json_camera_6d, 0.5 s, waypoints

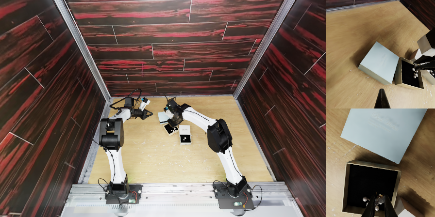R 71 114 976, -15 43 89, 79 -49 37, 15. L -87 40 990, 82 8 57, 53 28 -80, 0. Camera 892, -3 -63 -78
{"right": {"position": [0.071, 0.114, 0.976], "rotation": [-0.596, -0.760, 0.259, 0.788, -0.491, 0.372], "gripper": 0.015}, "left": {"position": [-0.087, 0.040, 0.990], "rotation": [0.222, -0.956, -0.192, 0.531, 0.284, -0.799], "gripper": 0.000}}

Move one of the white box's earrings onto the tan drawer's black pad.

{"right": {"position": [0.072, 0.132, 0.993], "rotation": [-0.606, -0.748, 0.270, 0.782, -0.498, 0.375], "gripper": 0.014}, "left": {"position": [-0.087, 0.040, 0.990], "rotation": [0.222, -0.956, -0.192, 0.531, 0.284, -0.798], "gripper": 0.000}}
